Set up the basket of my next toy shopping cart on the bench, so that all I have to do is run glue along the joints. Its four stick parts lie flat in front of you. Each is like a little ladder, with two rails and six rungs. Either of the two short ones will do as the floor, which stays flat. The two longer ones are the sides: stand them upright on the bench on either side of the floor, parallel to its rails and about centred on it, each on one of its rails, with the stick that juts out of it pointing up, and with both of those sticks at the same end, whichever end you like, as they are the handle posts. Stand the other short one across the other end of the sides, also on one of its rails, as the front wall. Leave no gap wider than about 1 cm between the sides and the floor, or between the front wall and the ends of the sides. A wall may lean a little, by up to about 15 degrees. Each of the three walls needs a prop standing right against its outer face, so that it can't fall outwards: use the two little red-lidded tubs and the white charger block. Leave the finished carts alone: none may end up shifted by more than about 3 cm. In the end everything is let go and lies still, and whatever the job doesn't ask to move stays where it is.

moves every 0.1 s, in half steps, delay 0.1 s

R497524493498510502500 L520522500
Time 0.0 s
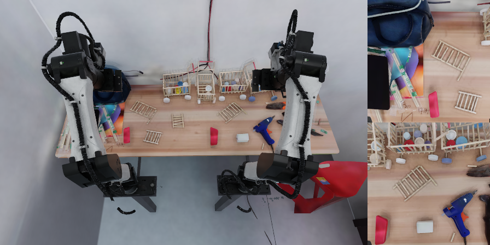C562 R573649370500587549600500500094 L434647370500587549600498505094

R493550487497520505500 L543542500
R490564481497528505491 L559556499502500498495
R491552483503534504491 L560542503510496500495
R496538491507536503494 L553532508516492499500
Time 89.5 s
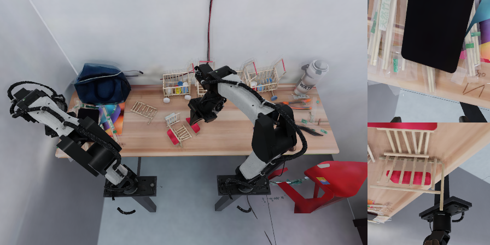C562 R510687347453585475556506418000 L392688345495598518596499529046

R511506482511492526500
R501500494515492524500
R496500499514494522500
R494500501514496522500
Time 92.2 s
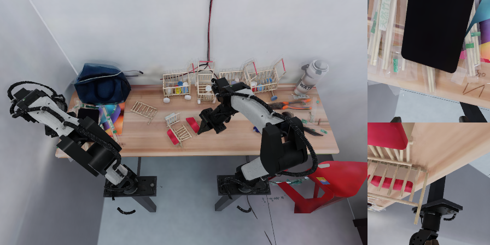C562 R515694343444580477558518421000 L392688345495598518596499529046

R478484521528490464506
R462480538535492459500
R452482548538496456500
R444492556536498454506
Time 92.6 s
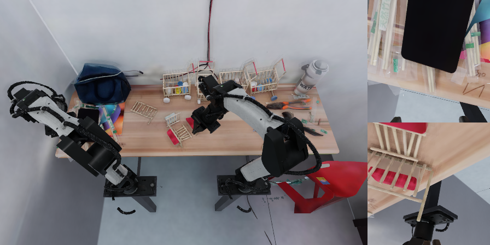C562 R509690343456588483568520430003 L392688345495598518596499529047

R439506563536502452506
R460512557527506462505
R458514555531506461505
R452512558535504461500
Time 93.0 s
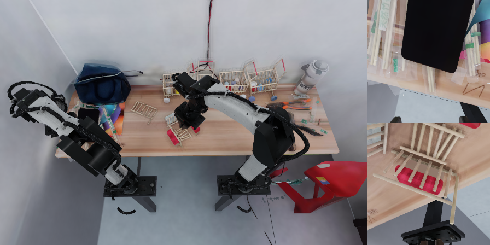C562 R499690349473596494576518437009 L392688345495598518596499529047

R457510551530504468500
R454514548532502465500
R455516553536504463500
R463512550530504466500
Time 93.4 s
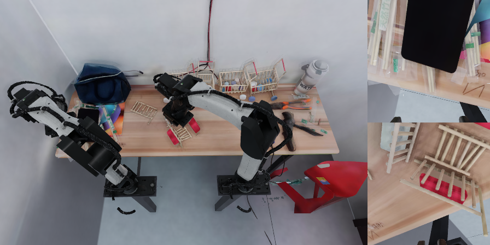C562 R488691355483598507580518442011 L392688345495598518596499529047

R460520544532502463508
R464522546535502459507
R470518543532504463500
R463526542534502463500
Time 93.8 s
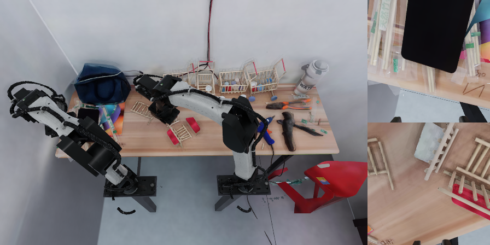C562 R477693360493598519584517448018 L392688345495598518596499529047

R466528545537502460500
R471524542534502465500
R467532541538500462507
R469534541539502460507
